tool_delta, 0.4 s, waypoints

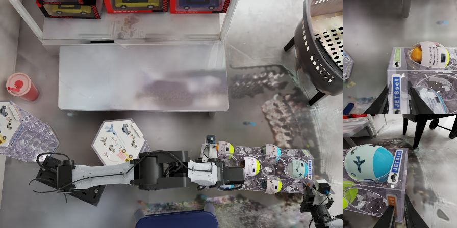R 495 1449 70, -11 50 86, 99 8 8, 18. L 129 1414 146, 1 94 34, 100 2 -6, 33. Camera 1544, 0 97 23, 100 0 0

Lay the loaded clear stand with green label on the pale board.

R501497500502501501483 L499500500499500500481
